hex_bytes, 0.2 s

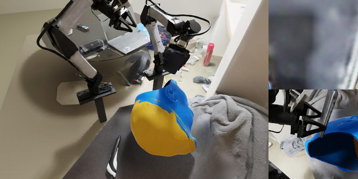R -9 323 710, 81 46 -36, -46 11 -88, 38. L 174 451 601, -46 29 -84, -89 -23 40, 73. Camera 1007, 0 72 70, 100 0 0

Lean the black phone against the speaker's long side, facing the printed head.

8AD88783C73F8B986E9658AE8EF86D73286D878A7A
